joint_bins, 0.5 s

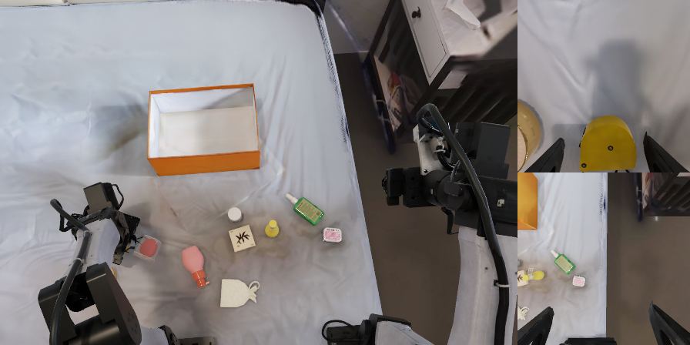R joints -13 78 98 -84 -6 -12, 279 -277 316, 47 0 -88, 1 -100 0, 92. L joints 20 97 51 -34 -12 -48, 275 367 22, 9 25 -96, 94 -35 -1, 72. Camera 49 26 954, 39 -3 -92, -7 -100 0

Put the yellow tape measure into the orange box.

128 128 128 128 128 128 255 128 129 123 133 128 127 188
